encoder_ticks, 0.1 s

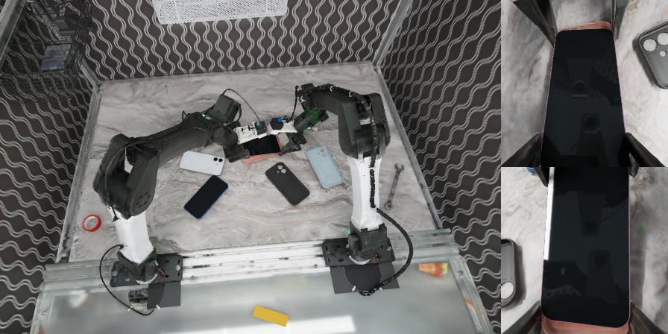R joints 10 133 94 -58 -48 -98, 381 -115 14, -20 72 -66, 97 26 -1, 75. L joints -36 111 78 -29 14 42, 352 -2 63, 22 -45 -87, -97 -18 -15, 71. Camera -127 4 848, 46 -2 -89, -8 -100 -2
2157,3559,3123,1384,1500,928,75,1633,3312,2933,1721,2203,2530,71

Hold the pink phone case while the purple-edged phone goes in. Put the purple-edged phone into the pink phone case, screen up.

2157,3559,3123,1384,1500,928,35,1634,3341,2949,1700,2215,2519,68
